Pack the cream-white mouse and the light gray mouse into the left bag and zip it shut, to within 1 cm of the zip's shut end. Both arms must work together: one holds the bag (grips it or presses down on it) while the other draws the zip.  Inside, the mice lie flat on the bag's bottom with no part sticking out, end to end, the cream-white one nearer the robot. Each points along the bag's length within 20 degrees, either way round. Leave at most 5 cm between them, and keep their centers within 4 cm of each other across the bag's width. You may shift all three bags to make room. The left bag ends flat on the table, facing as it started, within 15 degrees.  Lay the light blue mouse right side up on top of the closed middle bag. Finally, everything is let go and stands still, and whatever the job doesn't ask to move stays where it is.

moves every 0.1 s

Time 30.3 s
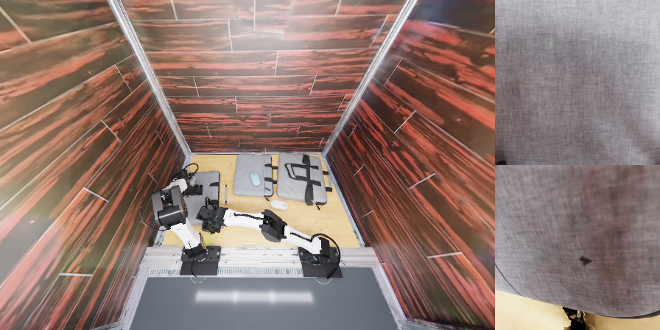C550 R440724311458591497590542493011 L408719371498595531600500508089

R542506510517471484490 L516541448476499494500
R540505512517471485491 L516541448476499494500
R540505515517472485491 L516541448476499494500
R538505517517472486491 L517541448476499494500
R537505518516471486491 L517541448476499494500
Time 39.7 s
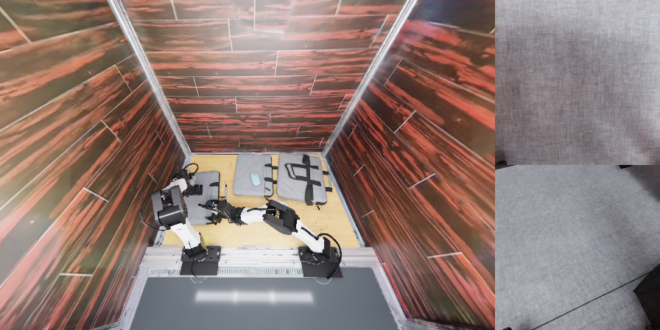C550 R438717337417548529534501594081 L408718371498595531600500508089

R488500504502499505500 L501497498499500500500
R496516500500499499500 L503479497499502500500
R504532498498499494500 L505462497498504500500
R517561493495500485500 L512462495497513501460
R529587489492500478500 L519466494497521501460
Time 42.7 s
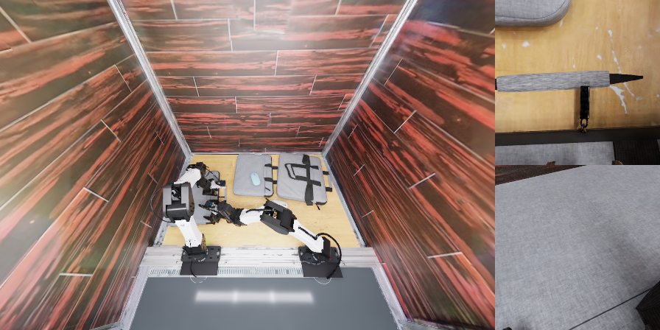C550 R435718338414541531534500594081 L448709365538593501503500400031

R568639474484500455500
R568639474484500455500
R568639474484500455500
R569640474484500455500
R568640474484500455500 L509513499
R568639474484500455500 L519526498
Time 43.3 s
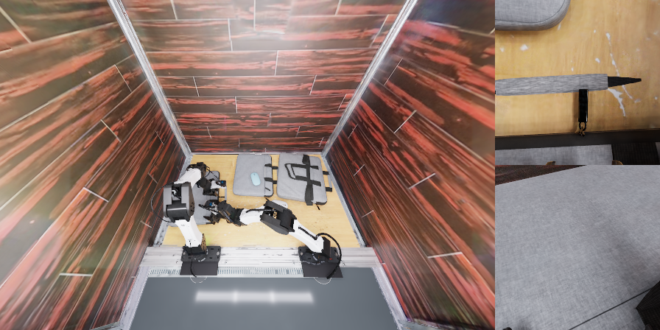C550 R435718338414541531534500594081 L449710365538592500501500400031

R568639475484500455500 L523535497
R568640474484500455500 L521538497500497500500
R568639474484500455500 L512530502502496500500
R568639474484500455500 L507523505503495500500
R568640474484500455500 L504516506503496500500
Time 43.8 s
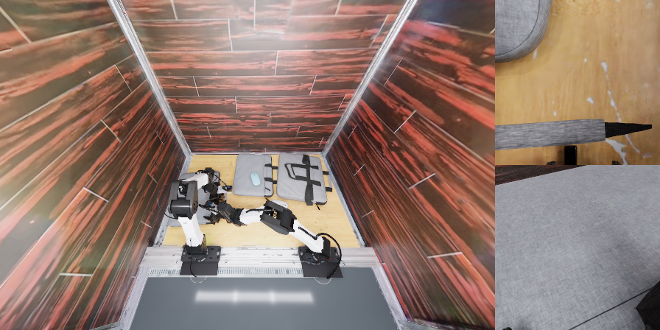C550 R435718338414541531534500594081 L456721363538592499501499400031

R568639475484500455500 L503514504502497500500
R568639475484500455500 L502510501
R568639474484500455500 L501508499
R568639474484500455500 L500506498
R568640474484500455500 L500505497
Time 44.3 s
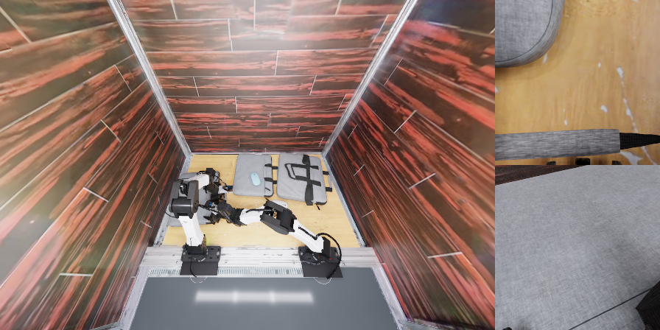C550 R435718338414541531534500594081 L457723365538592501501501400031

R568640474484500455500 L500505496
R568640474484500455500 L500505496
R568640474484500455500 L500504497
R568639474484500455500 L500502499
R568640474484500455500
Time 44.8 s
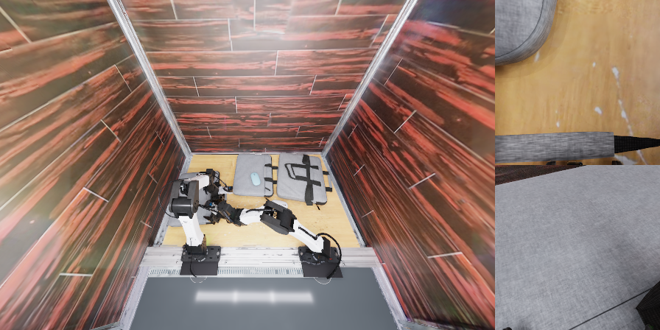C550 R435718338414541531534500594081 L457724364538592501503500400031

R568639474484500455500
R568639474484500455500
R568639474484500455500 L499500499500500500479
R569639475484500455500 L499500499500500500479
R569640475484500455500 L499500500500500500489
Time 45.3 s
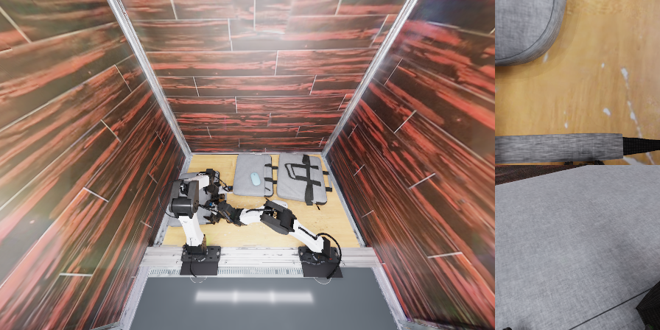C550 R435718338414541531534500594081 L457724365538592503503502400011

R568639474484500455500 L499500496
R568639474484500455500 L499500496
R568639474484500455500 L499500496
R568639474484500455500 L499500496498500500489
R568639474484500455500 L499500496498500500489
R569640475484500455500 L500500496498500500492
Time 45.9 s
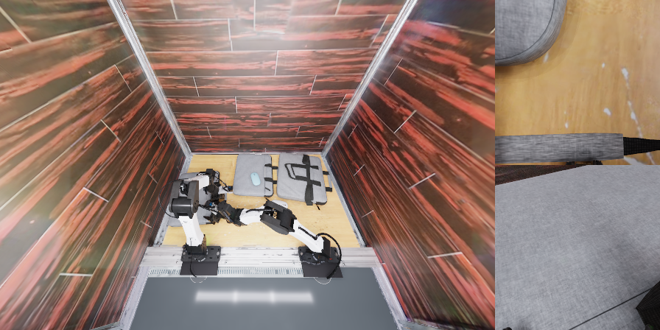C550 R435718338414541531534500594081 L457724365538592503503502400009

R568640475484500455500 L500500496498500500492
R568640474484500455500 L500500496498500500492
R568639474484500455500 L500500496
R568639474484500455500 L500500496
R568640474484500455500 L500499505499500500492
R569640474484500455500 L501497513500500499492
R568640474484500455500 L500496526501498499492
R568639474484500455500 L500495538504497499492
R568639474484500455500 L499495552507496499492
R569640474484500455500 L498495565510495499492
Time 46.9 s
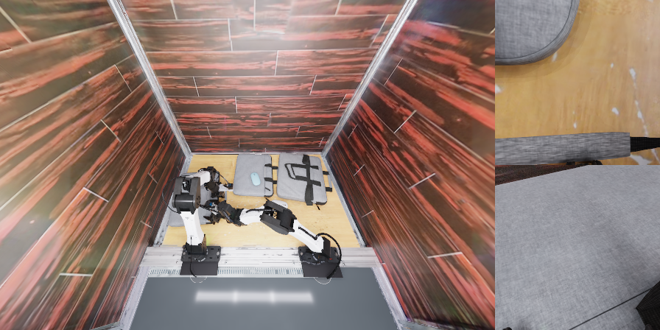C550 R435718338414541531534500594081 L457724367538592494504491400009

R568639474484500455500 L497495575512496499492
R569639474483499455500 L497495578513497499492
R568639473483499455500 L497495579513497499492
R568640472483499455500 L497495577513498499492
R568640471483499455500 L496498575513498499492
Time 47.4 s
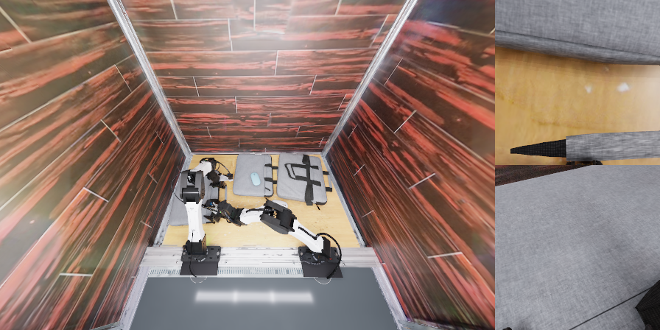C550 R435718339414540532535500594081 L456724386538592494507490401009

R568640471483499455500 L495501572512499500492
R568639471483499455500 L495508569513499501492
R567639471483499455500 L494515565514500502492
R567638471483499455500 L494520556513494503492
R568639471483499455500 L493525549511489504492
